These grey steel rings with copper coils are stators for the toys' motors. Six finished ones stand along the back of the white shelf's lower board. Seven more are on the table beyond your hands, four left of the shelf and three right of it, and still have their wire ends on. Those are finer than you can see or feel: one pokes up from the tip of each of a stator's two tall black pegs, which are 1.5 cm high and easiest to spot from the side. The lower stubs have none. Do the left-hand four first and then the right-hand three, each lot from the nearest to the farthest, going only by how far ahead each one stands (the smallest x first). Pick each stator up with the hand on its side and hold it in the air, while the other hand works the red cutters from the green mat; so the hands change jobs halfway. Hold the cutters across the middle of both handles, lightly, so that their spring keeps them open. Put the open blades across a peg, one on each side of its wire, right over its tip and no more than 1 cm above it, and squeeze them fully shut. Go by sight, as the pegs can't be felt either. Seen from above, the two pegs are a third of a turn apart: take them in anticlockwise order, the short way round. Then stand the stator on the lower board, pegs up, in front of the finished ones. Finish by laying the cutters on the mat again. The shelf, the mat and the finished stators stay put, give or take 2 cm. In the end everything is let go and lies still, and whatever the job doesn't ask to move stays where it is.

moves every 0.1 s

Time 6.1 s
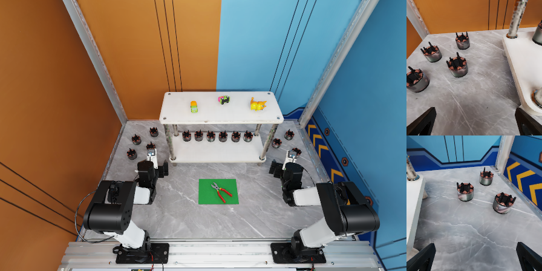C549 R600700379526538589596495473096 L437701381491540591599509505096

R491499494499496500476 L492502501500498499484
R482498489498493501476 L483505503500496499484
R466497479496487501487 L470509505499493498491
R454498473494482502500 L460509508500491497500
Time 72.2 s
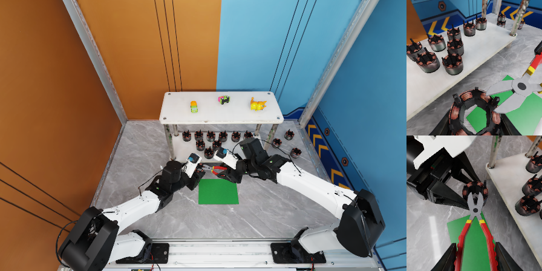C549 R515674350428565524532500595046 L495685359561544566573500432050

L499502499
L499502499
L500502499
L499502499
L500502499
L500502499
L499502499
R500500500500500500460 L500501500
R500500500500500500460 L500500500
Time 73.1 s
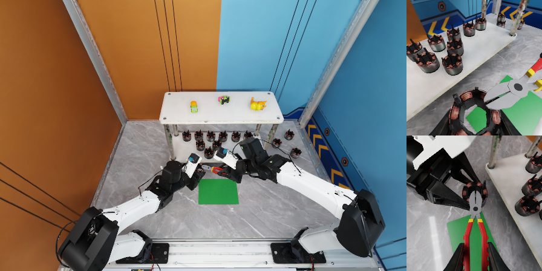C549 R515674350428565525532500595026 L495685359561544565573500432050

R500500500500500500472
R500500500500500500477
R500500500500500500477
R500500500500500500477
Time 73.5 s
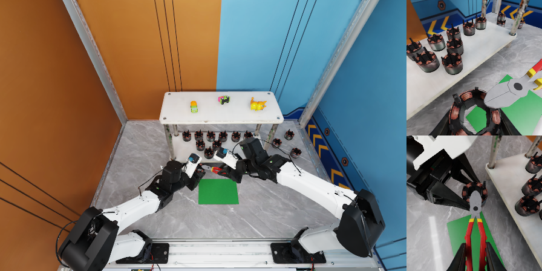C549 R515674350428565525532500595024 L495685359561545565573500432050

R499496502500500501522
R497492504500501502522
R493493513500501503518
R490497521500501503500
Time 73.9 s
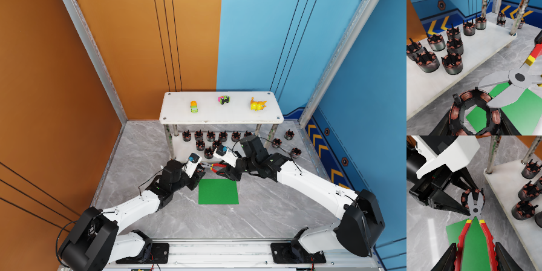C549 R514670352427563526533498595047 L495685359561545565573500432050

R486506519498500500500
R484513512496500498500
R490511505497500498500
R496508502497500498500
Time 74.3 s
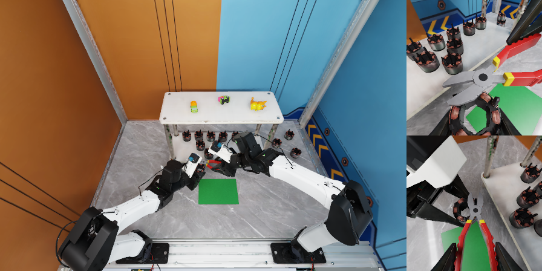C549 R510672356427564526532499595047 L495685359561545565573500432050

R499506501
R500506501
R501509500497500498500
R502511499497500498500
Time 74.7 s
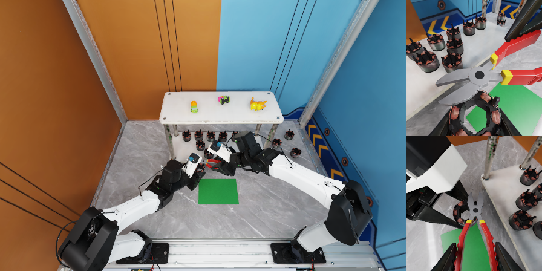C549 R509671357427563526532499595047 L495685359561545565573500432050

R502510499497501498500
R502507499
R502506499
R502505499
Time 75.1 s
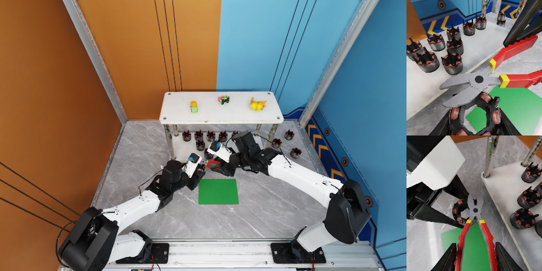C549 R509672357428564525533500595047 L495685359561545565573500432050

R501504499
R501503499
R501503499
R501503499
R501503499
R501503499
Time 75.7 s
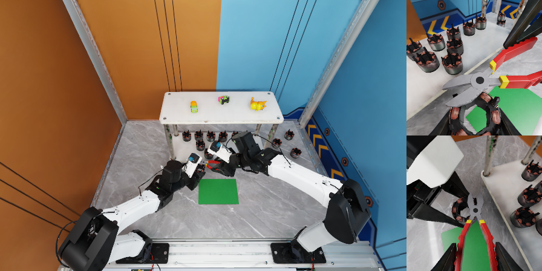C549 R509673357428565525533500594047 L495685359561545565573500432050

hold
hold
hold
hold
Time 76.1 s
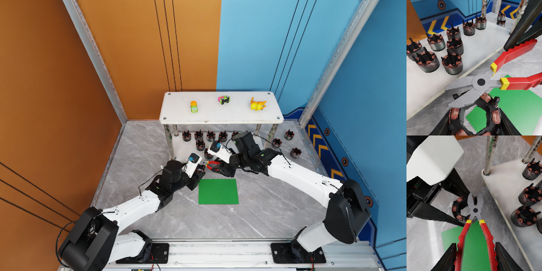C549 R510673356428565525533500594047 L495685359561545565573500432050

R500499500500500500460
R500500500500500500460
R500500500500500500472
R500500500500500500477
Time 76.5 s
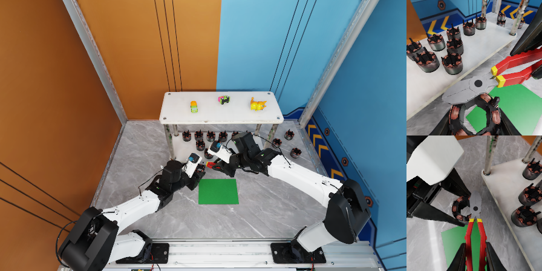C549 R510673356428565525533501594024 L495685359561545565573500432050

R500500500500500500477
R500500500500500500477
R508494498500500500522
R515488495500500500522
R520489491500505500518 L497500509501497499490
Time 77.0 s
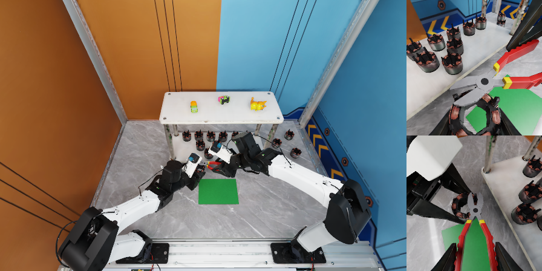C549 R511673356429566525534501594046 L495685359561545565573500432050

R521490488501510501500 L493499517501494499490
R514500487501518501500 L488499532501489500490
R508508492501526501500 L483500545500485500490
R500511496503531502500 L476501558500479500490
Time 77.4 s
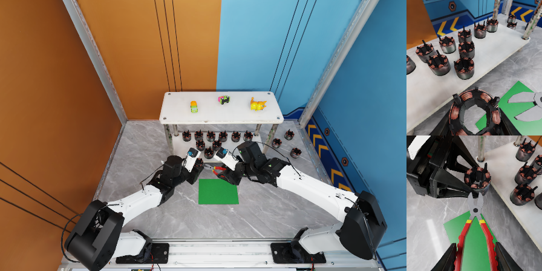C549 R516677350436569534548502588046 L493684368555545571579501439050

R499509502504536503500 L472502564500476499490
R500504508506539504500 L473508562500477499490
R501501510507541505500 L475513558500479499490
R503501511507542505500 L483524541500485499490
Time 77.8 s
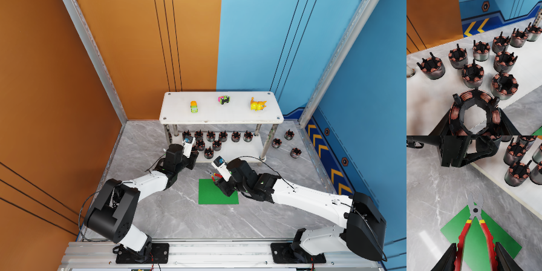C549 R515684346450570552572500569046 L486687387538546580590501457050

R504505510506542505500 L490531526500490499490
R506511509506543504500 L495532514501494499490
R507512508506543503500 L497530509501496498490
R507509506506543503500 L497526505501497498490
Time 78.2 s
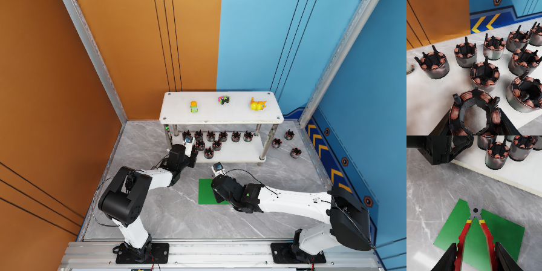C549 R514692344473570567592498540046 L485694392534545582592501461050

R506504506507542504500 L496525501
R507506504507540504500 L495522498
R510511502507537502500 L494518497
R513520503508529501500 L494516496
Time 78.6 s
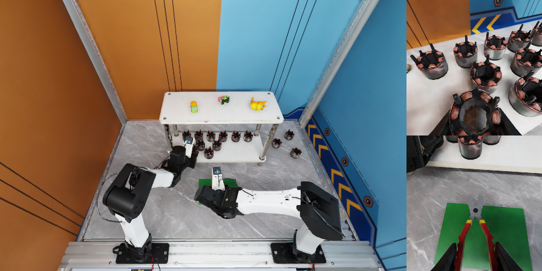C549 R512698344496568573600499507046 L486696393534543583592500462050

R513524503509520500500 L494516496
R512523504509513500500 L494517495497499501490
R509523505509508499500 L493519495497499501490
R505522505508505500500 L494517495497499501490
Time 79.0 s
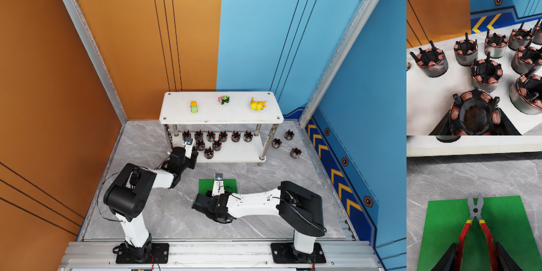C549 R515708344505566575600499494046 L485698392534544583593500462050

R503520505508503500500 L496511497
R501514505506502500500 L498503499
R500510504504501500500
R500507504502501500500
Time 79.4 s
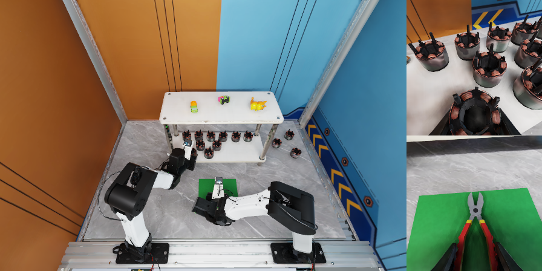C549 R515714344505565576600500493046 L484700392533545583593500463050

R502508504501501499500
R503507503
R504505502
R504503501
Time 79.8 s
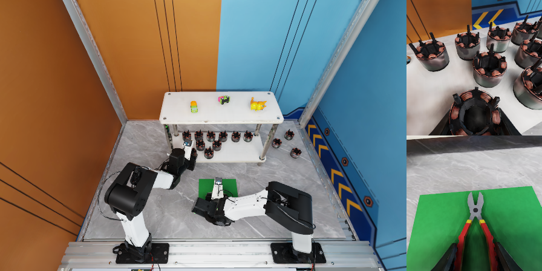C549 R514716344504565576600501493046 L484700392533544583593500463050

R504502501
R505502501
R505502501
R505502501
R505502501
R504502501
R504501501
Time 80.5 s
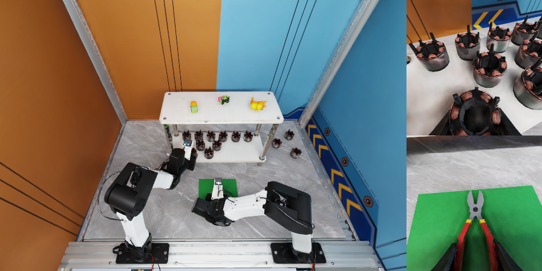C549 R514716344505565576600501493046 L484700392533544583593500463050

R504500501
R503500501
R503500500
R503500500
hold
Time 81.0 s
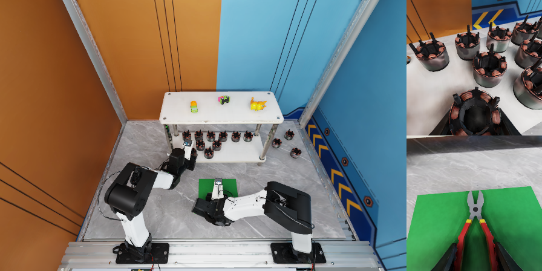C549 R515716344505564577600500493046 L484700392533544583593500463050

hold
hold
hold
R500500500499500500524 L500500500500500500516
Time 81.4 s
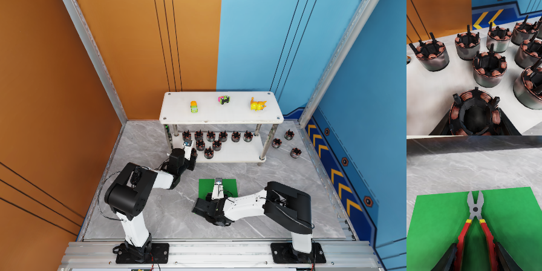C549 R515716344506564577600500493052 L484700392533544583593500463050

R500500500499500500524 L500500500500500500516
R499500500499500501513 L500500500500500500514
R497500499 L500504498
R497500499 L500506498497500501500
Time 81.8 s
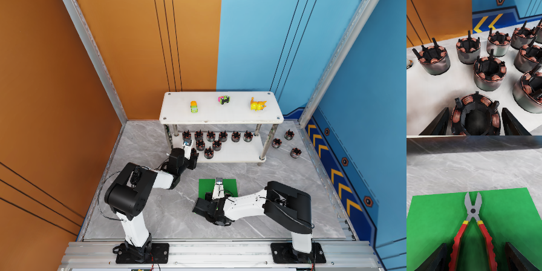C549 R516716345507564577600498492069 L484698393534542584593500463064

R497500499 L500506497497500501500
R497490496 L497501490497500501500
R497481494 L494497483497500501500
R502466494 L489487471
R507451495501500502500 L486476465
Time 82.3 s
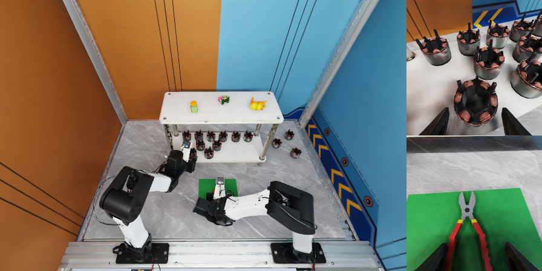C549 R518713344509565576600496492069 L482698387533545583593500463064

R527456506504501504500 L497478455498497501500
R547469516505502503500 L509489448496495502500
R566486523506502501500 L527510443491492504500
R570492529507502500500 L534526443487489505500
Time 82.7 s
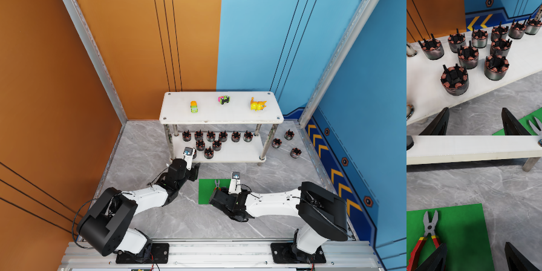C549 R538707347514563576599495487069 L489692371533545583593500463064

R560490530509500503510 L532532447486484506508
R553486533510498505510 L528531450487480506508
R550485535511497505506 L526527454489478505500
R550484536511495505500 L526521458490478504500
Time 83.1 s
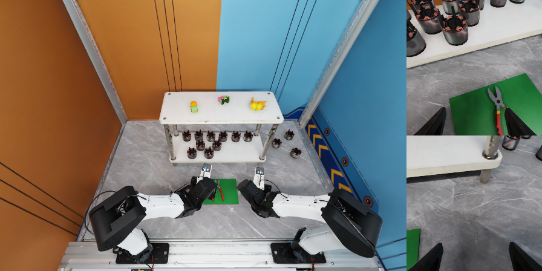C549 R564709354520560577598494479079 L505701353525558578595499470071

R549483537512494504500 L520518462492478504500
R549481539513493504500 L515517466493480504500
R547480541514491503500 L506514473495483505500
R547478542515490502500 L501512478496485505500
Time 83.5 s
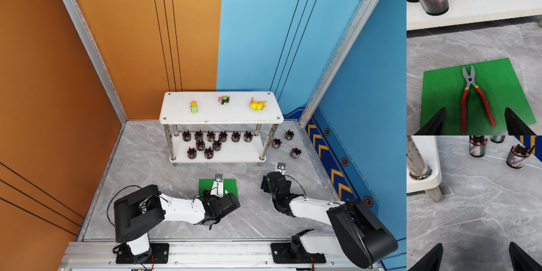C549 R589710362525559577596496473079 L516706342515565575598498483071

R547477544516489501500 L494507488498489505500
R548477544516489500500 L491503494500492504500
R549476545517489499500 L489500498501495505500
R551471548519489498500 L491499500502496505500
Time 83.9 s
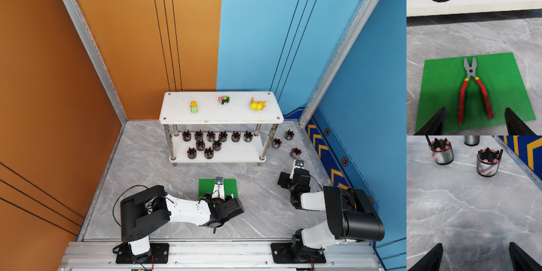C549 R611714368526558577595498470079 L515708339510566574599498489071

R542469555520489497500 L493498500502497505500
R535472557519489496500 L494497500502498504500
R517479553517489496500 L496498500502499503500
R507484548514490496500 L497499499501500503500
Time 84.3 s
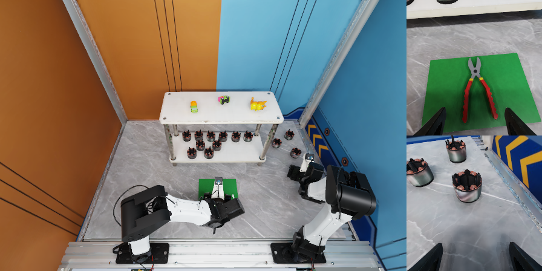C549 R624715380523553582596501473079 L514707339506566575600501491071

R499482535513492496500
R499477525512495496500
R499474519512496496500
R500474517511497496500
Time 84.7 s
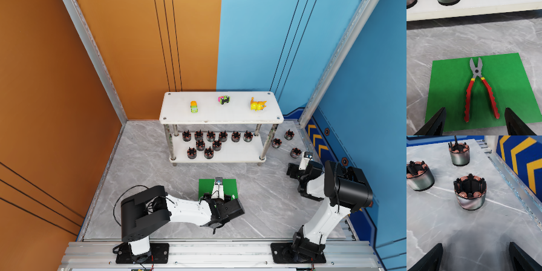C549 R624716384521551583597501475079 L513707339505565575600502491071

R499476516510497497500
R499477515509497497500
R499479514509497497500
R498484510507497498500
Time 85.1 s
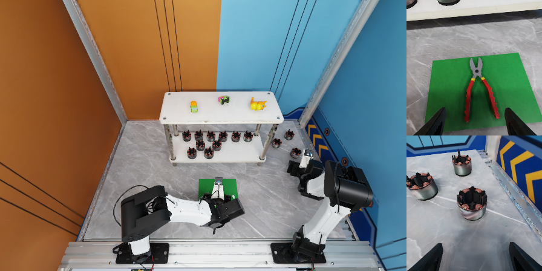C549 R624712387521546587597500477079 L513707339505565575600502491071

R498489506504498499500
R498495503
R499497501
hold
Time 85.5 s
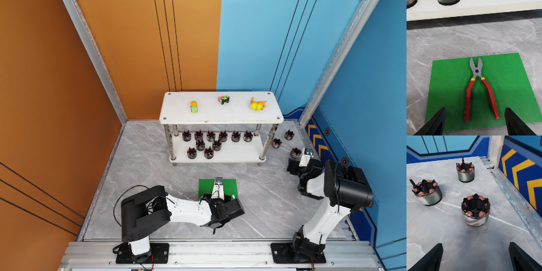C549 R624710388519543588598500478079 L513707339505565575600502491071

hold
hold
hold
hold
R501503499
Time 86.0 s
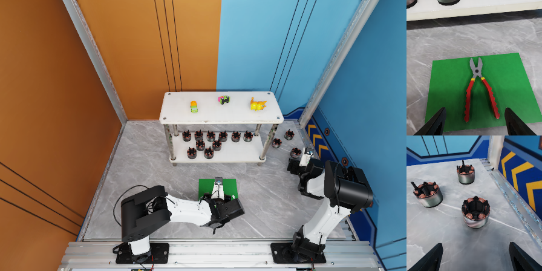C549 R624709388520542588598500478079 L513707339505565575600502491071

R501503499
R501503499
R502505505 L503504505500496499500
R504507512 L505509510500493499500
R507510522 L505514514500491500500
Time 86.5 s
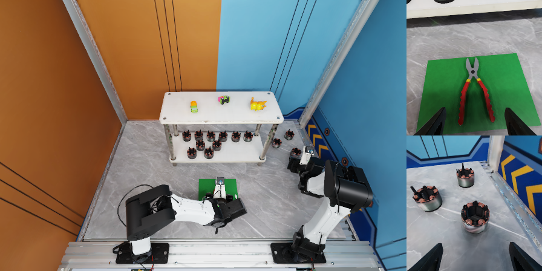C549 R625708391520541589598500478079 L516709340504566575600502493071

R507518526 L501517514501490500500
R506521526 L496516513501492500500
R504521524 L493515511501494500500
R504520521 L494511509502495499500
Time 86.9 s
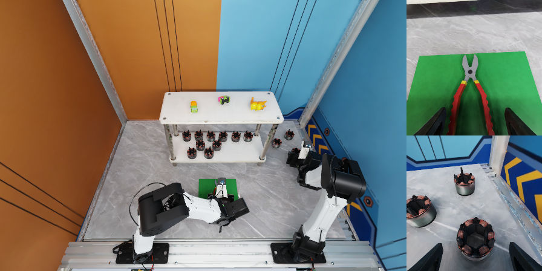C549 R627711401519541589598500479079 L517715343500567575600502498071

R503519519497501501500 L495510507502496499500
R502518510497501501500 L494507505502497500500
R501516502497501501500 L493504505502497500500
R501515497496501501500 L492502504502497500500
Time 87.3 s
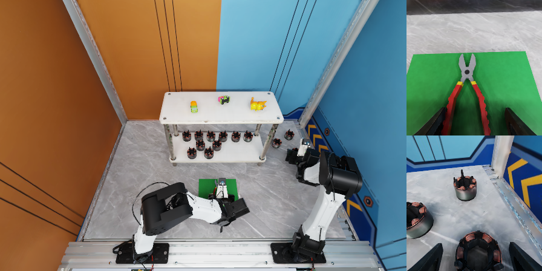C549 R627712405518540590598500480079 L518717343501566575600501498071

R501514497497502501500 L491502504501497501500
R501514497497502501500 L490502503501497501500
R501513497497502501500 L490502503501497502500
R500511498 L490503503501498502500
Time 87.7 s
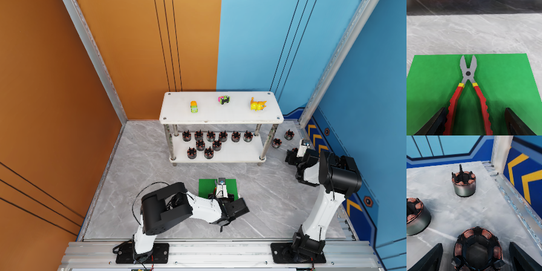C549 R627714405519542589598500479079 L517716344500565576600500500071

R500506499 L492502502
R500503499 L495502500
hold
hold
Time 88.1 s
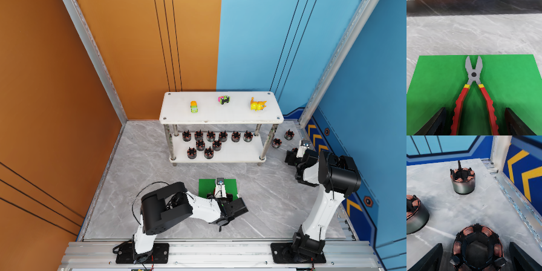C549 R627715404519543588598500479079 L516717344498565576600502501071

hold
R500500500500500500460 L500500500500500500460
R500500500500500500460 L500500500500500500460
R500500500500500500460 L500500500500500500473
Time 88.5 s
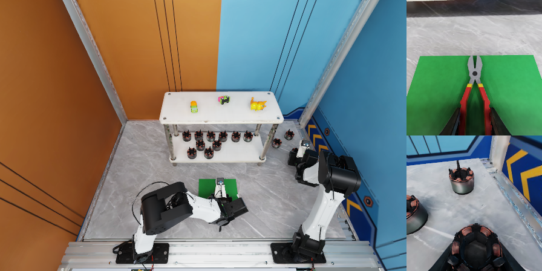C549 R628715404520543588598500478050 L516717344498565576600502501034

R499500500500499500460 L501500499500500500492
R499500500500499500460 L501500499500500500494
R499500500500499500460
L500500500
L500491499
L500482500499501500506
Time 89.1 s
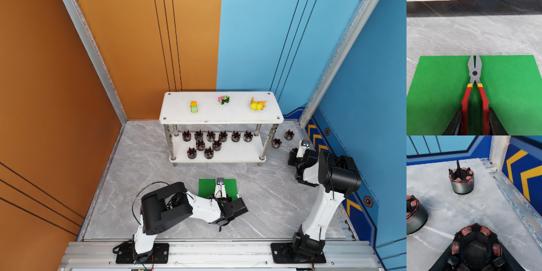C549 R628715404520543588598500478050 L515717344498565576600502501031

L501466500500504500500
L503449501500507499500
L506444503501516497514
L506448505501524497514
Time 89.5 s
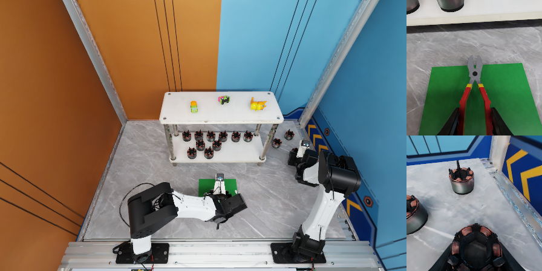C549 R628715404520543588598500478050 L514705344503564577600502495042

L504460505500530499507
L506468503500534500500
R499491499 L513469502501537499500
R499481498 L517466501502539497500
